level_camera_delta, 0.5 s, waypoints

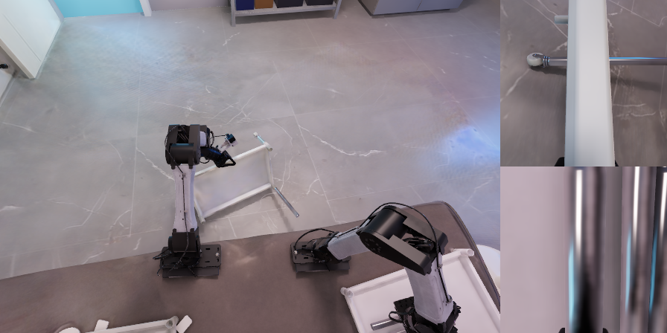R 490 885 20, 33 94 10, 24 1 -97, 19. L -79 964 640, 71 70 9, 42 -32 -85, 24. Camera 1266, 0 84 54, 100 0 0

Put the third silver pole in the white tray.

R507511501501497494481 L498509495497499504476
